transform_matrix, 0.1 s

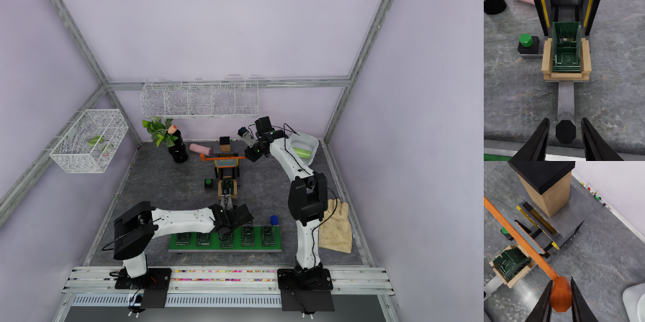R 476 -98 191, 38 45 -80, 76 -65 -1, 18. L 256 -4 82, 70 7 -71, 7 -100 -3, 41. Camera -128 -87 884, 63 2 -77, 1 -100 -2
right matrix: 0.530 0.757 0.382 0.476 0.605 -0.654 0.454 -0.098 0.594 -0.010 -0.805 0.191; gripper: 0.018
left matrix: 0.709 0.072 0.702 0.256 0.031 -0.997 0.072 -0.004 0.705 -0.029 -0.709 0.082; gripper: 0.041

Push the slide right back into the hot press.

right matrix: 0.514 0.757 0.403 0.478 0.590 -0.653 0.475 -0.095 0.623 -0.007 -0.783 0.203; gripper: 0.000
left gripper: 0.040
